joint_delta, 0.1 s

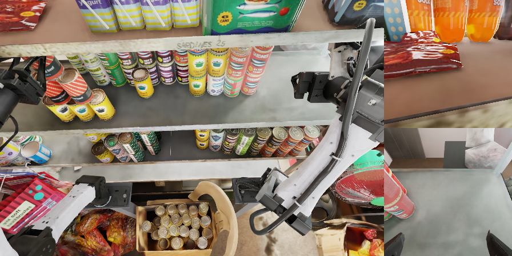R joints -42 59 103 -87 -34 -25, 191 -355 429, 83 1 -55, 0 -100 -3, 92. L joints -7 44 97 -52 5 0, 170 279 550, 98 -20 2, -20 -98 1, 51. Camera -165 -45 839, 48 1 -88, -3 -100 -2

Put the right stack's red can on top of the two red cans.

L529495474507502498489
